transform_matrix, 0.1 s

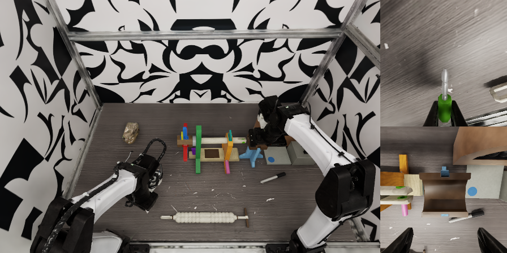R 363 -223 171, 24 0 -97, 2 -100 1, 80. L 167 235 43, -3 2 -100, -49 -87 0, 13. Camera -126 59 882, 63 0 -78, 0 -100 0
right matrix: 0.969 0.018 0.245 0.363 0.019 -1.000 -0.002 -0.223 0.244 0.007 -0.970 0.171; gripper: 0.080
left matrix: 0.872 -0.488 -0.034 0.167 -0.487 -0.873 0.017 0.235 -0.038 0.002 -0.999 0.043; gripper: 0.013

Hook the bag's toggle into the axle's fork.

right matrix: 0.969 0.018 0.246 0.363 0.020 -1.000 -0.003 -0.223 0.246 0.008 -0.969 0.171
left matrix: 0.943 -0.333 0.010 0.213 -0.333 -0.943 -0.002 0.221 0.010 -0.001 -1.000 0.047; gripper: 0.000
